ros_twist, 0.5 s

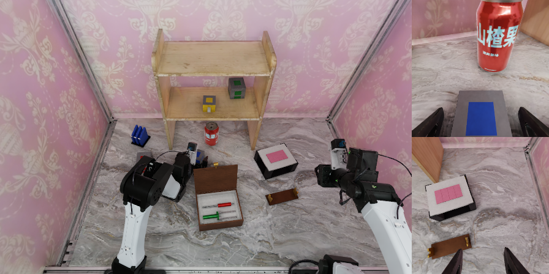R 298 -328 200, 71 0 -71, -1 -100 -1, 49. L 479 116 27, 89 -33 -33, -35 -94 0, 89. Camera -119 70 883, 64 1 -77, 0 -100 -1

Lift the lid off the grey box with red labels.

right_twist: {linear: {x: 0.000, y: 0.000, z: 0.000}, angular: {x: 0.00, y: 0.00, z: 0.00}}
right_gripper: {position: 0.050}
left_twist: {linear: {x: -0.039, y: 0.031, z: 0.082}, angular: {x: 0.01, y: 0.05, z: 0.04}}
left_gripper: {position: 0.089}
